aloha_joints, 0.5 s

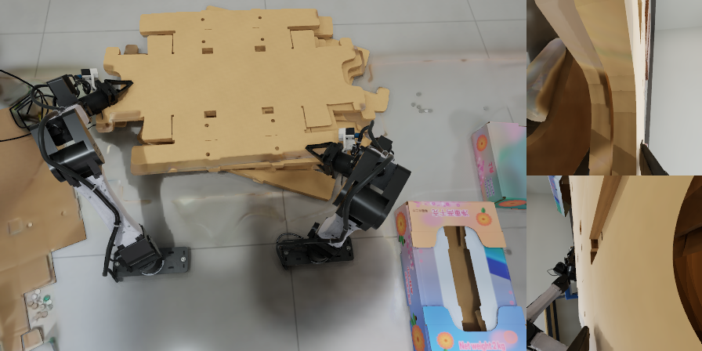R joints -37 94 37 -34 -69 -1, 273 -236 89, 56 75 -36, -19 -30 -93, 37. L joints 25 131 83 2 67 -42, 518 301 89, 64 -71 -28, 12 -27 96, 33. Camera -146 -32 1007, 36 -6 -93, -7 -100 4
[0.439, 2.278, 1.447, 0.035, 1.172, -0.732, 0.35, -0.642, 1.633, 0.652, -0.589, -1.199, -0.012, 0.40]

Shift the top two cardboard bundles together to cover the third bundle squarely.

[0.352, 2.431, 1.720, -0.096, 1.230, -0.621, 0.23, -0.618, 1.499, 0.489, -0.375, -1.168, 0.242, 0.29]
